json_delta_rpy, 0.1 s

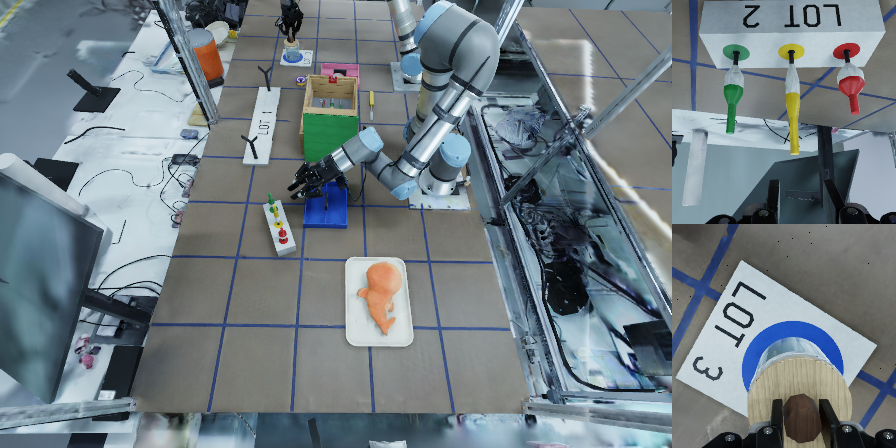R 685 -522 108, 1 0 -100, 86 51 1, 25. L 576 578 224, 81 32 -49, -37 93 0, 33. Camera 455 1131 1014, -2 -48 -87, -100 -1 3

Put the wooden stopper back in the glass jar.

{"right": {"grip": 0.55}, "left": {"grip": 0.38}}
